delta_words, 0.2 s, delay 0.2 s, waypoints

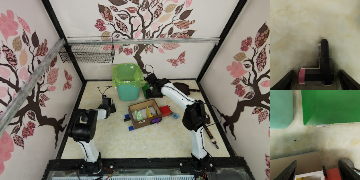R 127 750 571, -5 92 38, 99 0 13, 74. L -238 873 537, -16 76 63, 97 1 24, 81. Camera 889, -1 76 64, 100 1 0

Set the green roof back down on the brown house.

R right 10 down 35 away 40 ccw 5 L right 0 tipaway 0 open 1
